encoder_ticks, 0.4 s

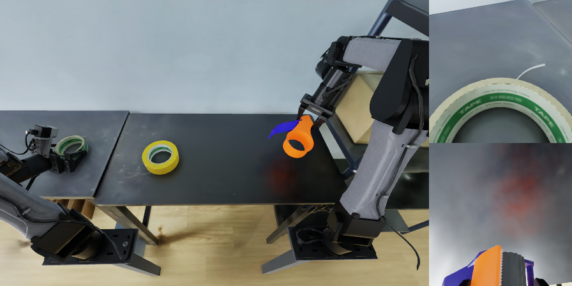R joints -7 117 98 -83 -12 27, 342 -311 93, -19 25 -95, -59 -80 -10, 45. L joints 55 108 39 7 60 58, 297 487 16, 83 -31 -46, -35 -94 1, 88. Camera -99 10 551, 62 -3 -78, -2 -100 2
1968,3378,3167,1099,1906,2354,45,2670,3276,2491,2124,2732,2713,88

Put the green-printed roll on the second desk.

1968,3378,3167,1099,1906,2354,0,2671,3288,2470,2158,2784,2723,47
